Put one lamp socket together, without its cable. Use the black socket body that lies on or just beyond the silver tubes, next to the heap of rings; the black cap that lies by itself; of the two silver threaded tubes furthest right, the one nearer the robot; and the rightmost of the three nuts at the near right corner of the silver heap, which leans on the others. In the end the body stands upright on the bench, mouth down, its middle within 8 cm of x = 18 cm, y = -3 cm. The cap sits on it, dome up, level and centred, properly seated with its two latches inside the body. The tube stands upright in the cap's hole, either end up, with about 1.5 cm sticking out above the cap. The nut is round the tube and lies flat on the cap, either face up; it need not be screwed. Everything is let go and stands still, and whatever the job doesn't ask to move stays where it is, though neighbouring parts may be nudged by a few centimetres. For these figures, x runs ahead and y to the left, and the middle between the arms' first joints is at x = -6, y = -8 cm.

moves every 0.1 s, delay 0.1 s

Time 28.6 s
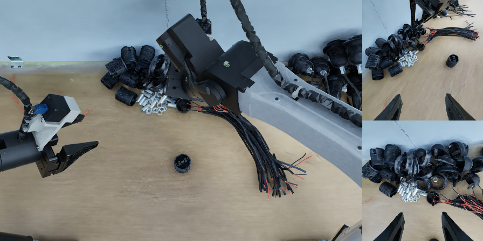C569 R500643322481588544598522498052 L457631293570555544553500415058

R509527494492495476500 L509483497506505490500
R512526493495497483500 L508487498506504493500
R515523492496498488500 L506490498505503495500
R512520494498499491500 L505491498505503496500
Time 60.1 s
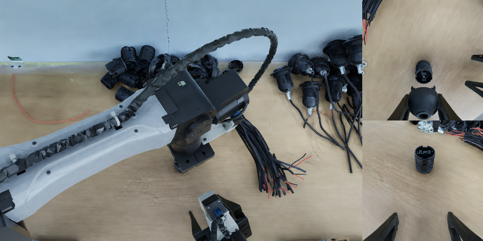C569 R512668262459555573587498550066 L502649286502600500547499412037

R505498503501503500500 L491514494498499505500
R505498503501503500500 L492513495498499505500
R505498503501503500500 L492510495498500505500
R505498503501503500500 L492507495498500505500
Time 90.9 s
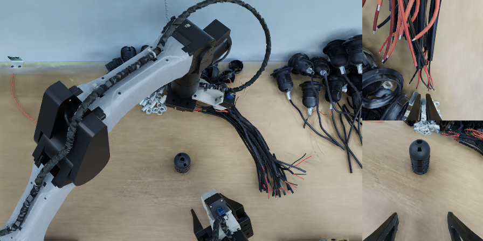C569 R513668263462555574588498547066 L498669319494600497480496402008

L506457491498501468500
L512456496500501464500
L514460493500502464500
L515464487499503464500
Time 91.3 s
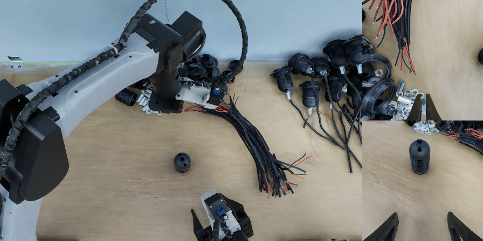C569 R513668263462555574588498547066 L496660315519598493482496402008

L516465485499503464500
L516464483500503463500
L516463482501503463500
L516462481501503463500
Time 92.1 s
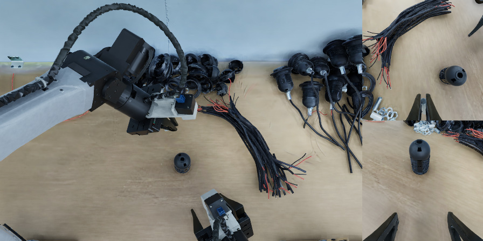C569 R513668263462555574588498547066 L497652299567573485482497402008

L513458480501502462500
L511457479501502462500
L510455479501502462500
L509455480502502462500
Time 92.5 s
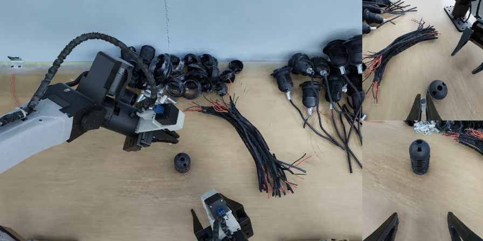C569 R513668263462555574588498547066 L499648291584551484483497401008

L508453480503502461500
L507456482504503463500
L506458484505503465500
L506467490508504472500
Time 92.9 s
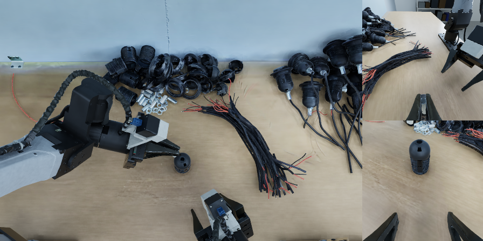C569 R513668263462555574588498547066 L500645285596526486487496401008

L505479493508504480500
L503485494509504486500
L503485494510504489500
L501488494509504491500
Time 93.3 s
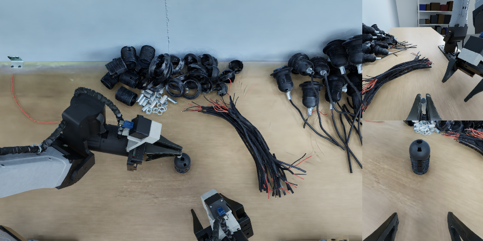C569 R513668263462555574588498547066 L501644286598515487487499401008

L500494493507504493500
L500497493506504494500
L500497493506503495500
L499497493506503495500
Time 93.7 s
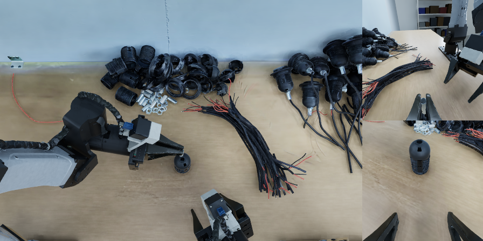C569 R513668263462555574588498547066 L502646286598513486486500401008

L499495492506503495500
L499493493506503496500
L499491493506503496500
L499490493506503496500
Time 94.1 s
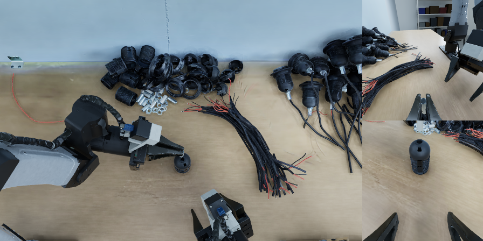C569 R513668263462555574588498547066 L502647286598512486486500401008

L499490493505503496500
L499490493505503496500
L499490493506503496500
L499490492506503496500
L499490493506503496500
L499490493505503496500
L499490493505503496500
L499490492506503496500
L499490493506503496500
L499490493506503496500
L499493493505503496500
L499496493505503496500
L499499493505503496500
L499500493505503496500
L499498492505503496500
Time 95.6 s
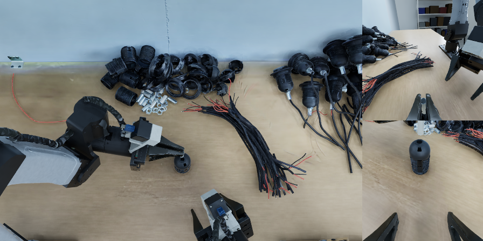C569 R513668263462555574588498547066 L502650286598513486486500401008

L499495492505503496500
L499492492505503496500
L499491492505503496500
L499491492505503496500
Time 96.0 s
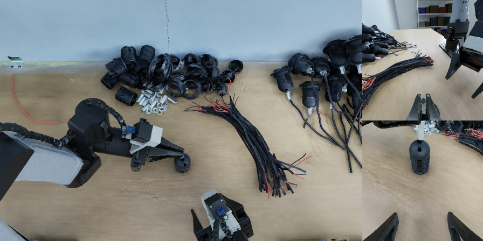C569 R513668263462555574588498547066 L502650286598512486486500401008

L499492492505503496500
L498492492504503496500
L498492492504503496500
L498492492504503496500
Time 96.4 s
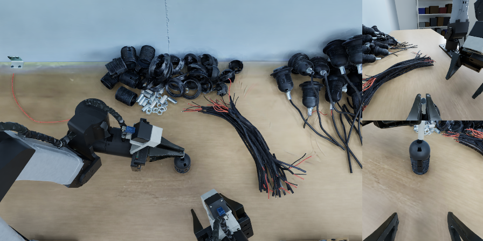C569 R513668263462555574588498547066 L502650286598512486486501401008

L498492493505503497500
L498492493505503497500
L498492492504503497500
L498491493505503497500
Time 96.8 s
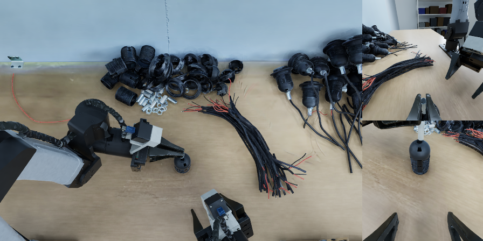C569 R513668263462555574588498547066 L502651286598512486486500401008

L498491493505503496500
L499491493505503496500
L499490493505503496500
L498491493505503497500
L498491493505503497500
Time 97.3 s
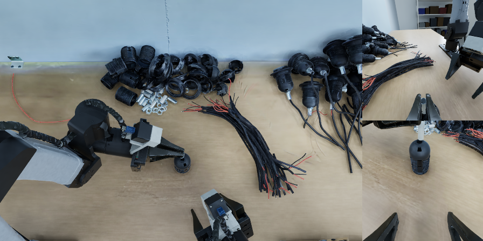C569 R513668263462555574588498547066 L502651286598512486486500401008

L498491493505503497500
L499490493505503496500
L499490493505503496500
L499490493505503496500
L498490493505503496500
L498490493505503496500
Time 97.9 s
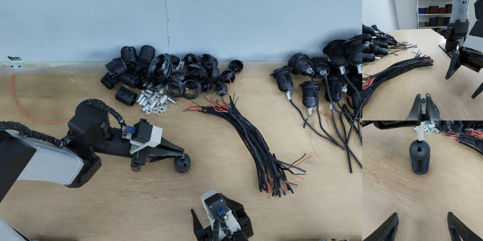C569 R513668263462555574588498547066 L502650286598512486485500401008

L499491494505502497500
L499492494504502497500
L499492495504502497500
L499492495504502497500
L499492495504502497500
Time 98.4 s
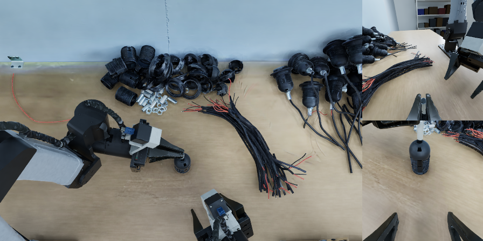C569 R513668263462555574588498547066 L502650286598511485485501401008

L499493495504502498500
L499493495504502498500
L499493495504502498500
L499492495504502497500
L499492495504502497500
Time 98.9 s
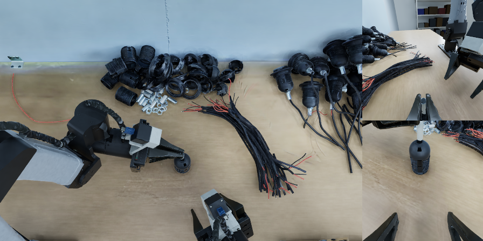C569 R513668263462555574588498547066 L502650286598511485485501401008

L499492495504502497500
L499492495504502497500
L499492495504502497500
L499493495504502498500
L499493495504502498500
L499493495503502498500
L499492495504502497500
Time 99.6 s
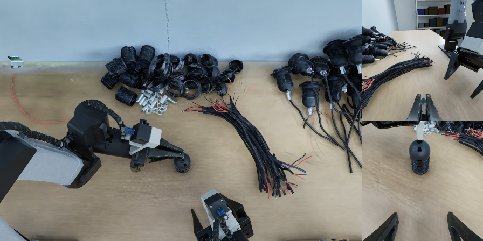C569 R513668263462555574588498547066 L502650286598511485485501401008

L499492495504502497500
L499492495504502497500
L499493495504502497500
L499493495504502498500
L499493495504502498500
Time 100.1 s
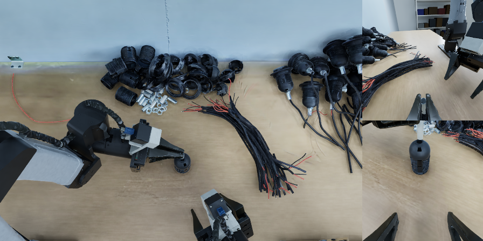C569 R513668263462555574588498547066 L502650286598511485485502401008

L499493495503502498500
L499493495504502498500
L499493495504501497500
L499492495504501497500
L500493494504502497500
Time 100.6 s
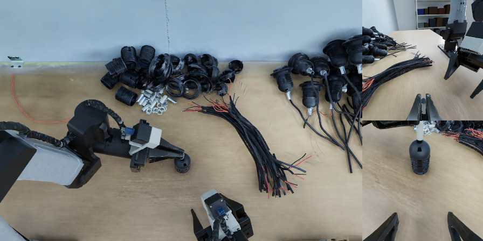C569 R513668263462555574588498547066 L502650285598511485485501401008

L500493495504502498500
L500493496504501498500
L499493496503501498500
L499493496503501498500
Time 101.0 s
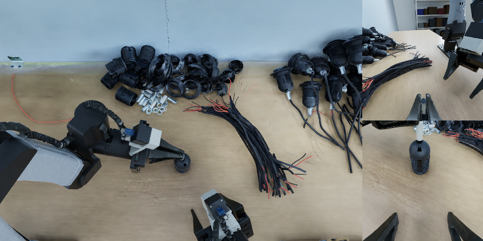C569 R513668263462555574588498547066 L502650285598511485484501401008

L499493496504501498500
L499493496504501498500
L499493496504501498500
L499493496504501498500
L499493496504501498500
L499493496504501498500
L499493496504501498500
L499493496504501497500
L500492497504501497500
L500492498504501497500
L500493499503501498500
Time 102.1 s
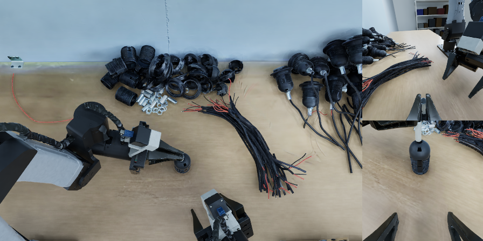C569 R513668263462555574588498547066 L502650284598511485484502401008

L500493499503501498500
L500494499502501498500
L500494499502501498500
L500494499502501498500
L500494499503501498500
L500494499503501498500
L500494499
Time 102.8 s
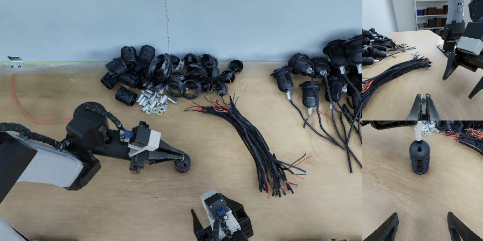C569 R513668263462555574588498547066 L502650284598511484484503401008

L500494499
L500494499
L500495499
L500495499
L500496499
L500496499
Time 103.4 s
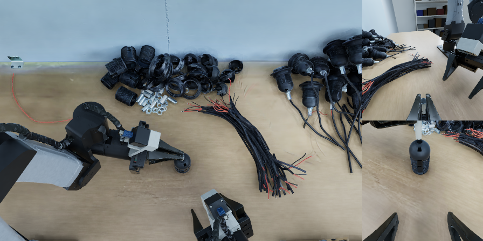C569 R513668263462555574588498547066 L502649284598510484484504401008

L500497499
L500497499
L500497499
L500497499
L500497499
L500497499
L500497499
L500497499
L500498499
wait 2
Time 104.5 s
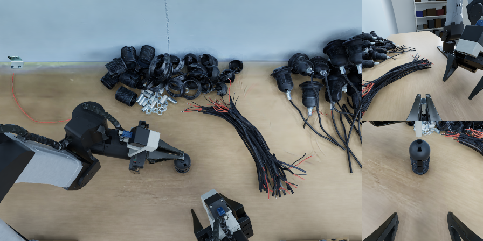C569 R513668263462555574588498547066 L502648284598509484484505401008

hold
hold
L500503500
L500505500
L500505500
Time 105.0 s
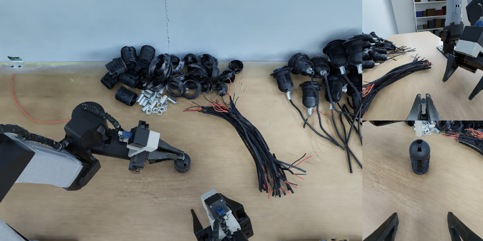C569 R513668263462555574588498547066 L502648284598509484483506402008

L500506499
L500507499
L500508500
L500508500497500502500
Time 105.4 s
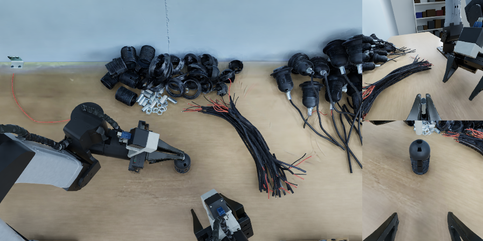C569 R513668263462555574588498547066 L502648284598508484483507402008

L500508500497500502500
L500508501497500502500
L500508501497500502500
L500508501497499502500
L500508501497499502500
L500508501497499502500
L500508501497499502500
L500508501497499502500
L500507501498499502500
L500506501
L500503501
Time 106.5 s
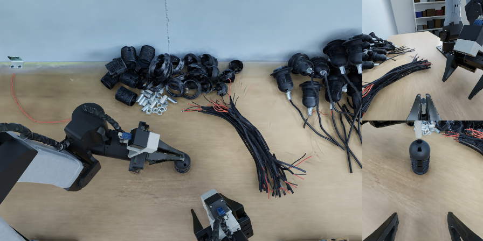C569 R513668263462555574588498547066 L502649284598509484483506402008

L500503501
L500503502
L500505502
L500507502
L500506502
L500503502
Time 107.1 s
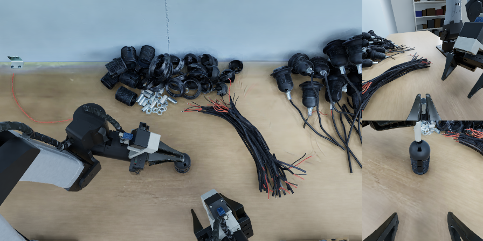C569 R513668263462555574588498547066 L502651284598510483483504402008

hold
L501500502
L500500502
hold
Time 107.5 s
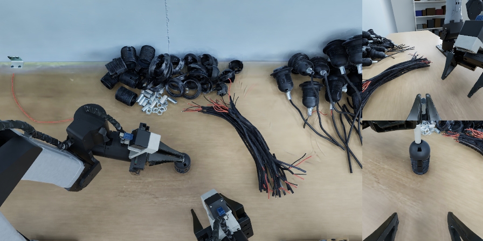C569 R513668263462555574588498547066 L502650284598510483483504402008

hold
hold
hold
hold
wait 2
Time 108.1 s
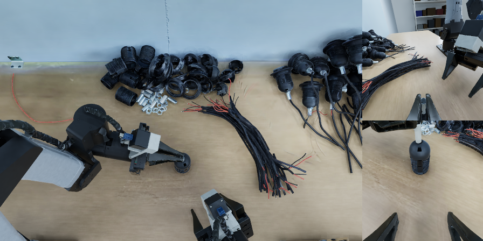C569 R513668263462555574588498547066 L502651284598510484483505402008

hold
hold
L501500501497500500500
L501499502495500501500
L501499501495500501500
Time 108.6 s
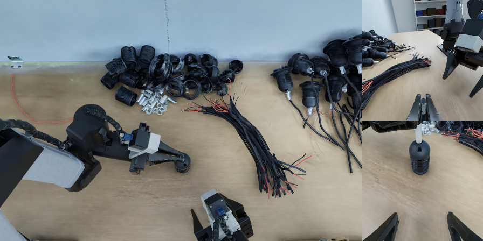C569 R513668263462555574588498547067 L502651284598510484484505401008

L501499501496500501500
L501499501497501500500
hold
hold
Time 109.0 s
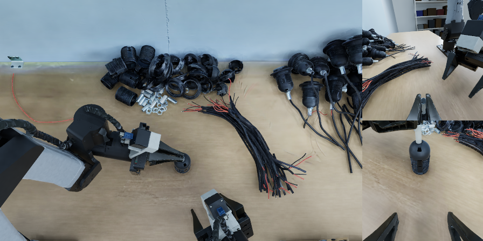C569 R513668263462555574588498547067 L502651284598510484484503401008

hold
hold
hold
hold
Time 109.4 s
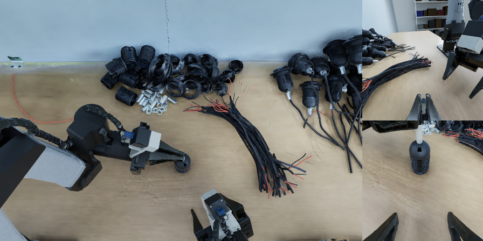C569 R513668263462555574588498547067 L502651284598509484484502401008

hold
hold
hold
hold
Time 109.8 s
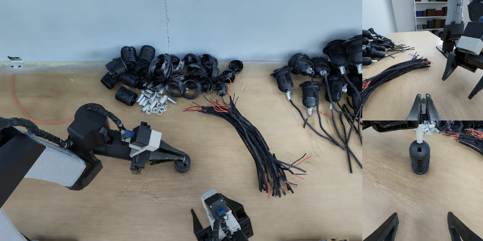C569 R513668263462555574588498547067 L503651284598509483483501401008

hold
hold
L500499501
L499499501
L499500501
hold
hold
hold
L500500501
L499500502
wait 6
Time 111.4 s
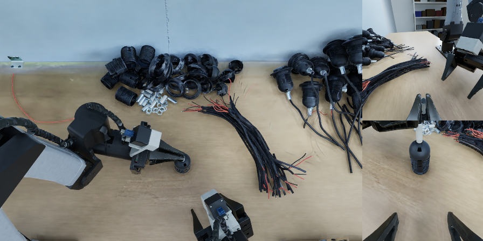C569 R513668263462555574588498547067 L502650284598509483482501402008

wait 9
L500502500
L500504500
L501503500
hold
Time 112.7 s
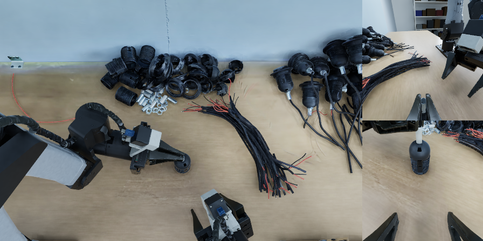C569 R513668263462555574588498547067 L502652284598510483483499402008

L501497500
L501497500
L501497500
L500497500
L500497500
L501497500
L501497500
L501497500
L501497500
L500497500
L500497500
L500498500
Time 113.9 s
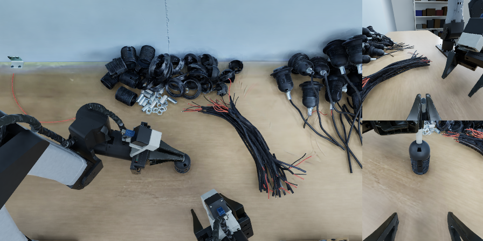C569 R513668263462555574588498547067 L502652284598510483483500402008

hold
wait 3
L500501500
L500503500
L500504500
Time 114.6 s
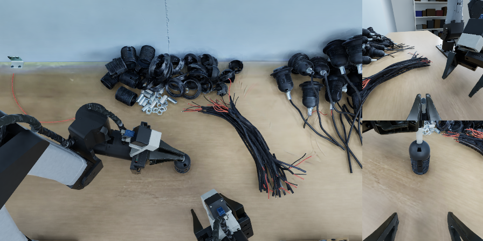C569 R513668263462555574588498547067 L502652284598509483483501402008

L500504500
hold
hold
hold
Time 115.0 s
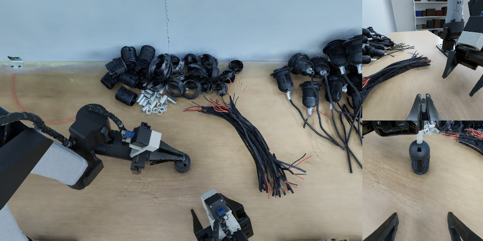C569 R513668263462555574588498547067 L502652284598509483483501402008

L500501500499500501519
L500501500499499501519
L500501500499499501511
hold
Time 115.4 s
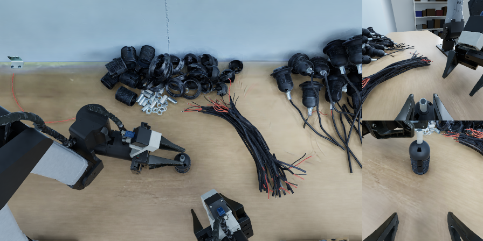C569 R513668263462555574588498547067 L502653284598509483483501402026

hold
hold
hold
hold
hold
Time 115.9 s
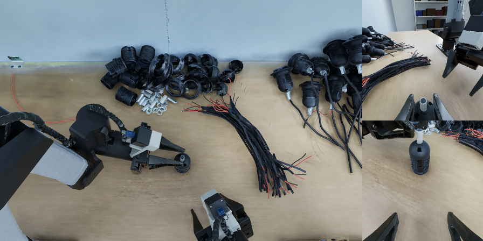C569 R513668263462555574588498547067 L502653285598510483483500401026

hold
hold
L500498498
L500498499
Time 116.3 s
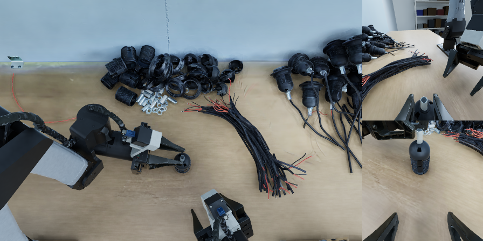C569 R513668263462555574588498547067 L502653285598510484484500401026

hold
hold
hold
R504483503497493498500 L495489500
R508465505494485496500 L490479501
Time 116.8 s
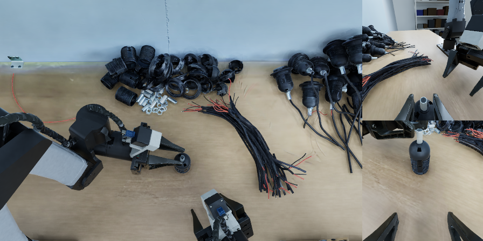C569 R513667263461555574588498548067 L502653285598510484484500401026

R509460508492481494500 L477476503501498502500
R510471507493478489500 L465480504499496506500
R507488503493477483500 L460491501496495510500
R503494503493473481495 L460500497494495511500
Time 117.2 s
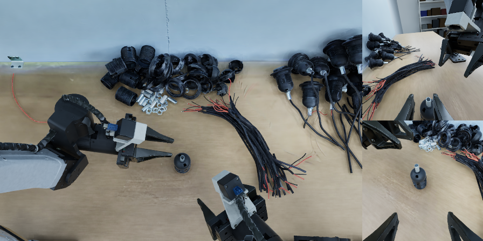C569 R516653268452559565582502558067 L493641288599512492491507401026

R500492504493470483495 L462507494491495512500
R496487507494468485491 L461510494490495512500
R492486507494465487494 L461506494491495512500
R490487507494464487491 L462501495493496511500
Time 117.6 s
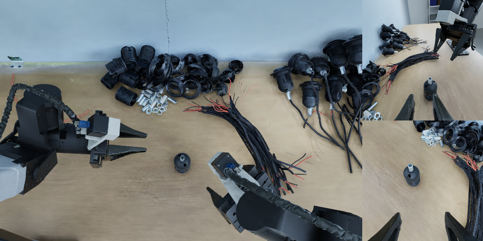C569 R519649275452570552568494573057 L481640290597523502502504400026

R490488508494463488493 L463499493493496510500
R490488507494463489491 L463499492492496509500
R491487507494463490493 L462499491492495509500
R491486508494464491491 L460497492492491510500
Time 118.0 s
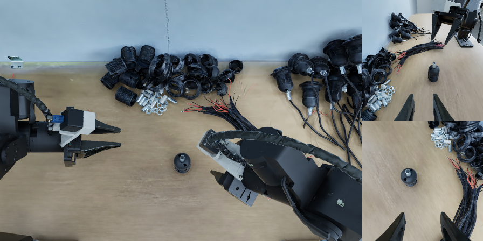C569 R518646282451580535546490588045 L468639291594533510510502401026

R493486508494465491493 L458496492492487511500
R494491500495473495500 L472497490493491507500
R496491500494473495493 L471497492492489507500
R498491502493473494495 L467497496491486508500
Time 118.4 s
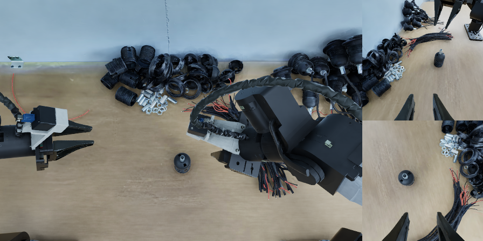C569 R517642287453586520521489597036 L457637291588542521523501403026

R497491504494479496500 L472496499493488506500
R497491504494478495492 L471494499493487507500
R499492502493476493495 L468495498492485508500
R498493503493481495495 L473496499493488506500
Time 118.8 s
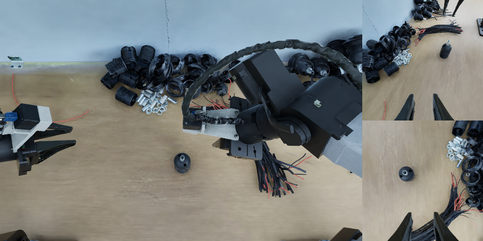C569 R517639293458590509502491600027 L445637292579551533539499408026

R498496504493479495492 L471495499494487506500
R499498501491477493495 L467496499493485507500
R497497499492481495500 L473496499494487505500
R496500501496481497496 L471493500494486506500
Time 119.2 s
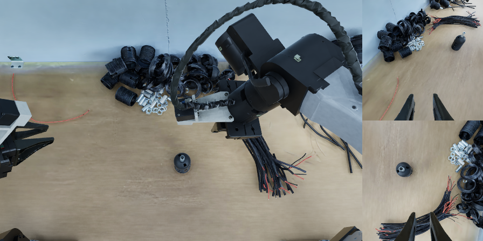C569 R515638299464593501483493598021 L434635292568559544554501416026

R497502498499480497500 L467494500493485507500
R496501500499484498500 L473494500494487505500
R492504504503482498500 L485496499495492502500
R491508506506481498500 L498498497496497499500
